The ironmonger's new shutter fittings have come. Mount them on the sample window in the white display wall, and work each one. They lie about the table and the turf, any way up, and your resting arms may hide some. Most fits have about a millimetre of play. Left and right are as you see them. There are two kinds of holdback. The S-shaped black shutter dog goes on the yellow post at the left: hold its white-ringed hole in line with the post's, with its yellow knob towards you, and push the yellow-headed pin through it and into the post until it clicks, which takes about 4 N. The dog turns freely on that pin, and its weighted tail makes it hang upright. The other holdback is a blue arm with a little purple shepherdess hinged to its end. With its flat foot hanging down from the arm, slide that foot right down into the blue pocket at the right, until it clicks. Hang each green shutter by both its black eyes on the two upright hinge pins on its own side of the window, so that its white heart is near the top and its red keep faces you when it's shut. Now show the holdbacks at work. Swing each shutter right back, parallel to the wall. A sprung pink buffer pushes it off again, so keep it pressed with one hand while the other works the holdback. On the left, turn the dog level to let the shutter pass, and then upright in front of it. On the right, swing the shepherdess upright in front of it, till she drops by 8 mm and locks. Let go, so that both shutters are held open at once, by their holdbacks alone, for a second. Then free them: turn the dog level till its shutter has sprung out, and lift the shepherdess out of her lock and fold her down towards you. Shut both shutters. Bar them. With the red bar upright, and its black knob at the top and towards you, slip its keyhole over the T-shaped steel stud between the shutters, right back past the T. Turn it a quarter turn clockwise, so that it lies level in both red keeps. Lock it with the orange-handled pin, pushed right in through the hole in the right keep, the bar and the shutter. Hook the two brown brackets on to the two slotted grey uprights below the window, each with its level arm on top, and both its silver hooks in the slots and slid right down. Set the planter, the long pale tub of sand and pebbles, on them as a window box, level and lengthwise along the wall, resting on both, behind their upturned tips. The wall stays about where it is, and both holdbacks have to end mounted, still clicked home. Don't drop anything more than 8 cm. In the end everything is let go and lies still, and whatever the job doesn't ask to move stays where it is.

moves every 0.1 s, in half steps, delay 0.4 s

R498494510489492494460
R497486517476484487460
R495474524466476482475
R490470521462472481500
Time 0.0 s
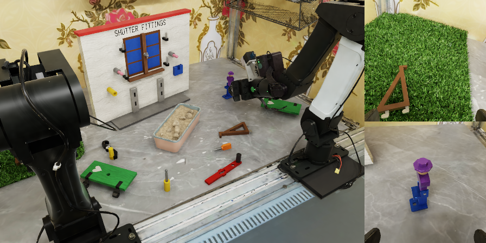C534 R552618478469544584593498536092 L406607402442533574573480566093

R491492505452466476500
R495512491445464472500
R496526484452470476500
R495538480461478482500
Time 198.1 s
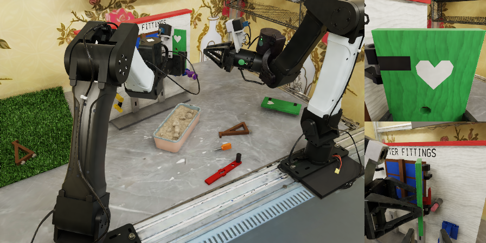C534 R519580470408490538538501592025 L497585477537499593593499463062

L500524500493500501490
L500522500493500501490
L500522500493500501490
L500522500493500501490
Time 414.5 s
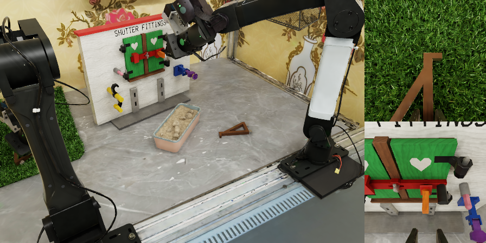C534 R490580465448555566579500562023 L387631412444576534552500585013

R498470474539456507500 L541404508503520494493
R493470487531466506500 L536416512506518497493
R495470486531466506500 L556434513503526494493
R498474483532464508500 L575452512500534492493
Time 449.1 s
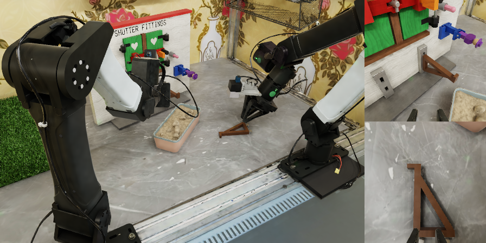C534 R547624436450586498490496599017 L482599442506533594600500494020

R496526479493500498500
R500522480493502498500
R502516479493500498500
R506514480492502497500
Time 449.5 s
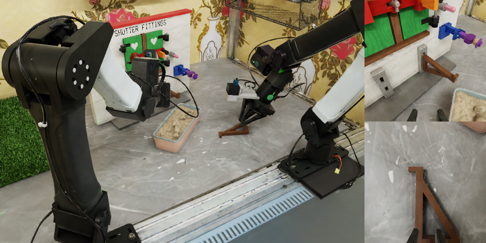C534 R546626435449586497490497599017 L482599442506533594600500494020

R508516479492500497500
R509516478490500496500
R509516478490500496500
R509514478492500497500
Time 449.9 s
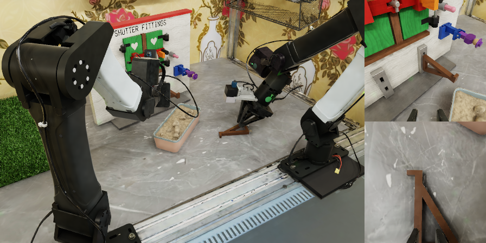C534 R545627435449586498490497599017 L482599442506533594600500494020

R509514478492500497500
R509514478492500497500
R509514478492500497500
R509514478492500497500
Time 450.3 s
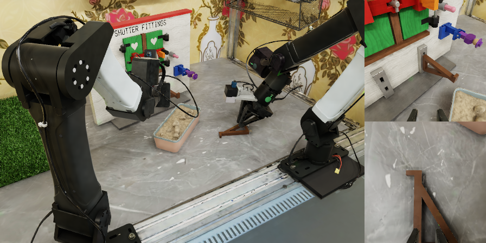C534 R544627435449586498490497599017 L482599442506533594600500494020

R509514478492500497500
R506510480492500497500
R502504487
R500502492
R500502492
R502502493
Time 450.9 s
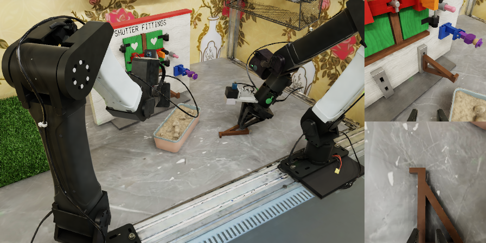C534 R545629434449586496491499600017 L482599442506533594600500494020

R502502493
R500502492
R500502492
R502502493
R502502493
R502502493
R500502492
R500502492
R502502493
R500502494
R502502493
R500502494
R497506489
R495512486
R495512489
R492512494
R490512501
R490512501
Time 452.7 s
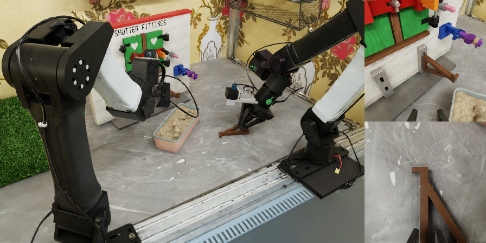C534 R545629433450586495490500600017 L482599442506533594600500494020

R491514503
R493518501
R496516498
R502514496
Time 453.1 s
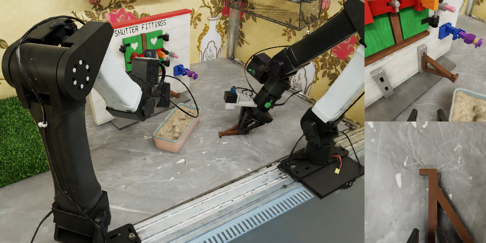C534 R544631432450586494490502599017 L482599442506533594600500494020

R501506501
R501504504
R501504504
R501504504
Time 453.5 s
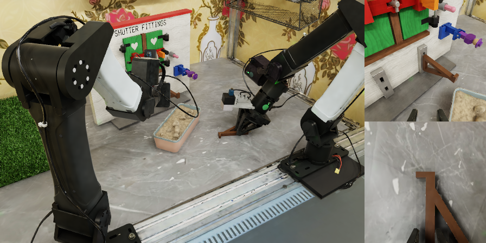C534 R543633431449586493490502599017 L482599442506533594600500494020

R503504503
R503504503
R503504503
R503504503
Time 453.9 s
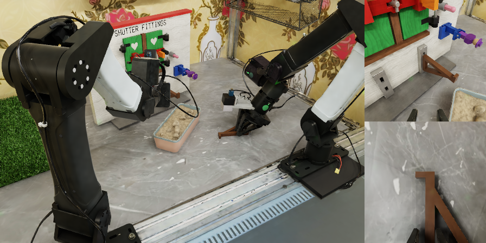C534 R543633431449586493490502599017 L482599442506533594600500494020

R503504503
R503504503
hold
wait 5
R499500499500500500483 L510484476501508513518
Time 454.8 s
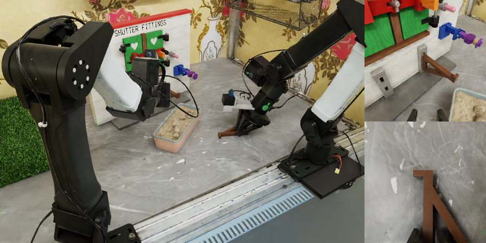C534 R543633432450586494490501600017 L482599442506533594600500494020

R499500499500500500483 L521470452502514526518
R499500499500500500493 L521468450504514527509
R501498499500500500492 L517454442505516534500
R501498499500500500492 L511458439503518541500
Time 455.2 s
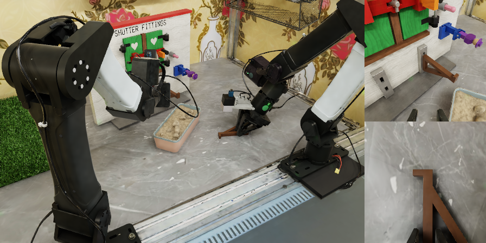C534 R543633432450586494490501600013 L482600442506533594600500494024

L510462427500520550500
L513464421500522552500
L510470424499522554500
L507478424497520555500
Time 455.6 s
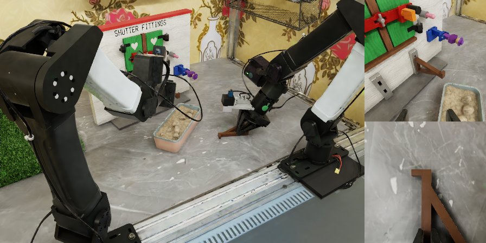C534 R543633432450586494490501600008 L487594435511531594598511485037

L506484425496520556500
L505488427497520558500
L502486429497520558500
L500484431499520557500
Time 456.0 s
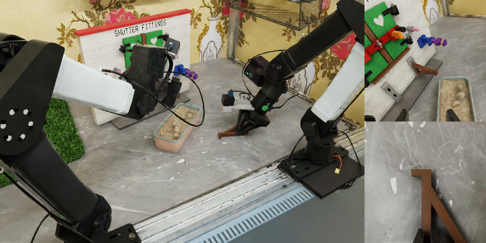C534 R543633432450586494490501600008 L491584424516530594591532474037

R499472501 L499478435500520558500
R499444501 L499470438503520555500
R486420494498494504492 L497466442504520554500
R473406489496490507492 L496468443503520552500
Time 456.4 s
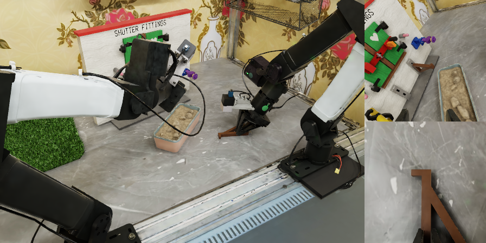C534 R543633432450586494490501600008 L494580413520533592577553464037

R479434484493490504492 L491478459502512540500
R472442468484484507492 L490482463502510537500
R461444457480480511492 L488484464502510537500
R450434454480476514492 L491480464503512535500
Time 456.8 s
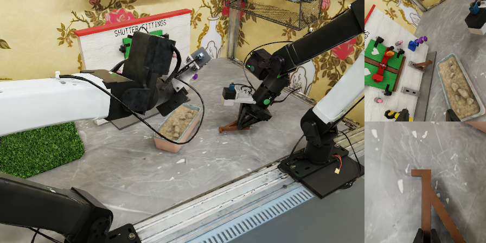C534 R541624432449586496489498599008 L496576402523537590553572456037

R442428453478474518492 L491472464505514534500
R440428452477472519492 L490474463503514535500
R446432452477474516492 L491478464503512535500
R445430451478474518492 L491482464502512537500
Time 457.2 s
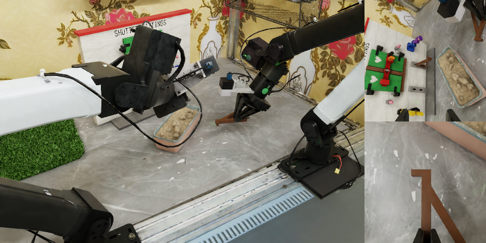C534 R538617428448585488481502598008 L497575397523541588539580453037

R443426449477472519492 L488484464503512538500
R445430453478474518492 L487484469503512535500
R443428452476474518492 L485482470505512534500
R442426451477472519492 L485478470505512534500
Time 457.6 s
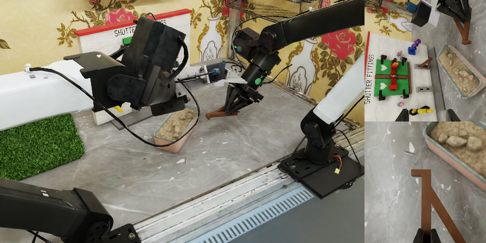C534 R530608422445580475468507594009 L498572391525543587521585452037

R446428452478472518492 L487476471508512531500
R446426452477472519492 L483482483506512530500
R449426452477472519492 L479490495506508527500
R450430454478474518492 L477494499505508526500
